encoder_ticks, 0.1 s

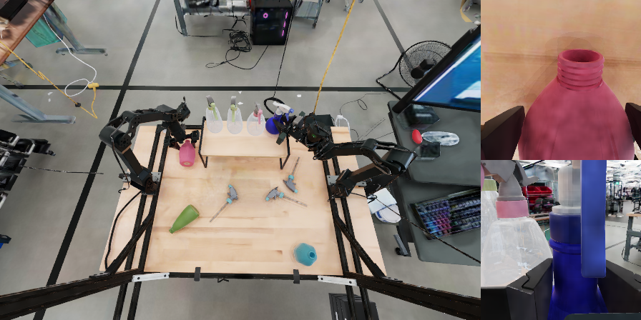R joints -40 84 26 61 -1 1, 269 -146 234, 65 76 4, 76 -65 -1, 30. L joints 65 103 59 -53 13 -32, 220 300 40, -21 -17 -96, 15 -98 14, 72. Camera -253 8 928, 42 1 -91, 1 -100 0
1595,3000,2344,2742,2041,2060,30,2787,3215,2721,1443,2201,1680,72

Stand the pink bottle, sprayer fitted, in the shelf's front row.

1595,2988,2331,2742,2042,2059,43,2787,3215,2721,1443,2201,1680,31
